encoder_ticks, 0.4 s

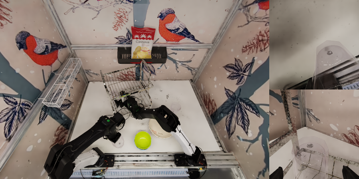R joints 50 141 93 43 7 0, 451 197 128, 73 68 -9, 68 -74 -1, 86. L joints -38 65 43 -69 0 -3, 124 208 90, -1 1 -100, -58 -82 0, 5. Camera -111 62 898, 64 0 -77, -1 -100 -1
2619,3651,3106,2539,2127,2049,86,1613,2785,2543,1265,2051,2018,5

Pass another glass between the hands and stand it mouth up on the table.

2613,3783,3351,2399,2115,2047,81,1617,2804,2519,1289,2054,2022,0
